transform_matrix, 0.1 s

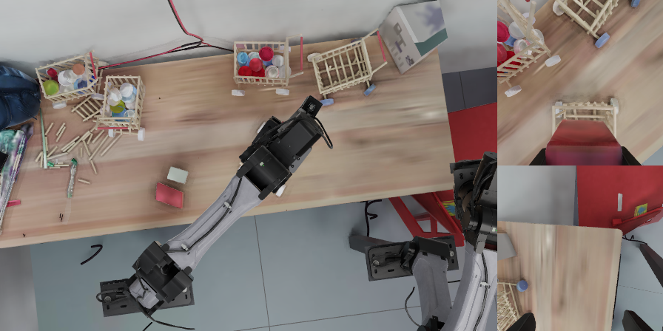R 164 -389 227, 33 -24 -92, -95 -7 -32, 68. L 305 -46 192, 36 -25 -90, -67 -74 -7, 50. Camera 162 63 1474, 7 -2 -100, -13 -99 1
right matrix: -0.016 -0.945 0.325 0.164 -0.969 -0.066 -0.238 -0.389 0.247 -0.319 -0.915 0.227; gripper: 0.068
left matrix: 0.646 -0.672 0.361 0.305 -0.629 -0.737 -0.246 -0.046 0.431 -0.068 -0.900 0.192; gripper: 0.050

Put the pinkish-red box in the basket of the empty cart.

right matrix: -0.015 -0.946 0.325 0.164 -0.969 -0.066 -0.238 -0.389 0.246 -0.318 -0.915 0.227; gripper: 0.069
left matrix: 0.646 -0.673 0.361 0.305 -0.630 -0.736 -0.245 -0.047 0.431 -0.069 -0.900 0.192; gripper: 0.048
